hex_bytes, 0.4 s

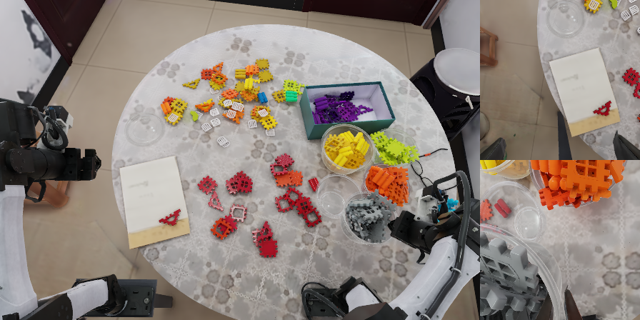R 409 748 188, -9 91 41, 89 26 -38, 8. L -354 613 292, 2 89 45, 100 -2 -2, 92. Camera 927, 2 90 44, 100 -2 0

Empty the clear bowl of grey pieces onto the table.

7D15608C58DD74B5D7FFF800800800800800800000
